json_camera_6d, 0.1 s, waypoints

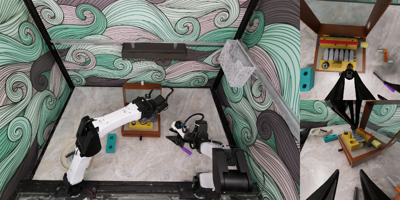R 111 190 883, -85 -7 52, 42 -68 60, 47. L -10 97 886, -2 18 98, 100 -2 3, 23. Camera 900, 1 -66 -75
{"right": {"position": [0.111, 0.190, 0.883], "rotation": [-0.310, -0.728, -0.612, 0.424, -0.682, 0.596], "gripper": 0.047}, "left": {"position": [-0.010, 0.097, 0.886], "rotation": [-0.028, -0.983, 0.180, 0.999, -0.024, 0.026], "gripper": 0.023}}

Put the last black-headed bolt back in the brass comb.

{"right": {"position": [0.111, 0.190, 0.883], "rotation": [-0.308, -0.728, -0.613, 0.421, -0.682, 0.598], "gripper": 0.046}, "left": {"position": [-0.012, 0.102, 0.892], "rotation": [-0.046, -0.987, 0.155, 0.998, -0.039, 0.049], "gripper": 0.000}}
